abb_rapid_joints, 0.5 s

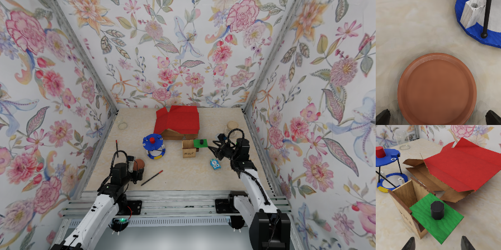R joints -2 53 29 -4 -46 -20, 284 -198 188, 65 69 -33, 73 -69 -1, 45. L joints -7 29 6 -21 1 0, 209 277 26, 70 -10 -70, -13 -99 1, 94. Camera -121 -50 881, 63 -1 -78, -2 -100 0
T_ROB_R: MoveAbsJ [-2.5,52.8,28.9,-3.7,-45.7,-19.9], vmax, fine, tool0;
T_ROB_R: g_MoveTo 45.4;
T_ROB_L: MoveAbsJ [-7.2,29.3,5.7,-20.8,0.8,-0.1], vmax, fine, tool0;
T_ROB_L: g_MoveTo 93.9;

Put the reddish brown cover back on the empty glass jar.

T_ROB_R: g_MoveTo 45.5;
T_ROB_L: MoveAbsJ [-6.8,48.6,1.5,7.3,1.0,0.4], vmax, fine, tool0;
T_ROB_L: g_MoveTo 88.6;
